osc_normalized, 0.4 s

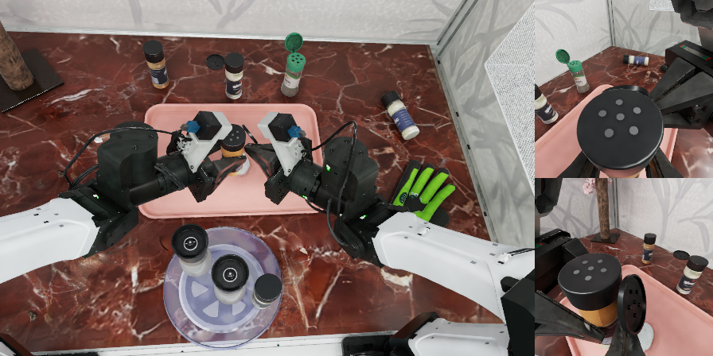R 327 -48 162, 63 74 -25, 76 -65 0, 0. L 325 -16 161, 49 -83 -26, -86 -50 -1, 38. Camera 7 -1 711, 43 -11 -89, -6 -99 10

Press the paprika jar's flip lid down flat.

[0.041, -0.102, 0.098, -0.016, -0.004, 0.018, 1.00, 0.003, 0.005, 0.002, -0.004, -0.003, -0.004, 1.00]
